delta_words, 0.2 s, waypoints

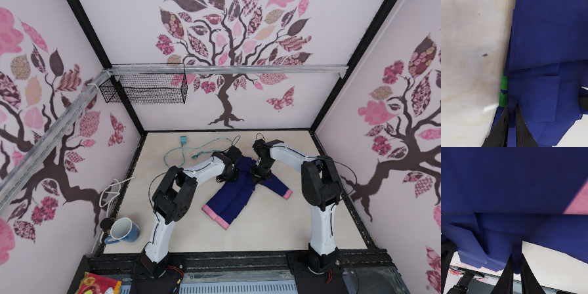R 172 768 403, -24 95 -19, 95 19 -24, 11. L 49 772 428, 22 95 22, 96 -16 -24, 12. Camera 799, -1 77 64, 100 1 0

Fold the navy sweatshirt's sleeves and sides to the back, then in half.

R right 14 down 6 away 16 tipnear 2 ccw 15 tipright 2 close 5 L left 2 up 24 near 4 tipaway 1 ccw 15 close 5
